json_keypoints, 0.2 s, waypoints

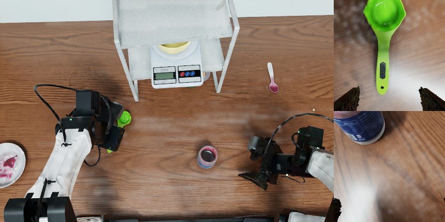R 199 -180 39, 22 69 -69, 89 -43 -16, 89. L 276 231 79, 22 -12 -97, -37 -93 3, 53. Camera 33 40 911, 36 3 -93, -1 -100 -3
{"right": {"points": [172.4, -263.1, 121.8, 149.9, -156.2, 47.9, 247.1, -203.5, 30.9]}, "left": {"points": [249.5, 244.9, 195.3, 262.9, 197.2, 80.1, 289.7, 265.0, 78.2]}}

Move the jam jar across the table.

{"right": {"points": [183.0, -258.1, 81.7, 147.0, -139.3, 37.2, 254.5, -159.1, 32.1]}, "left": {"points": [260.6, 246.0, 186.8, 275.0, 200.6, 70.9, 303.4, 267.1, 70.9]}}
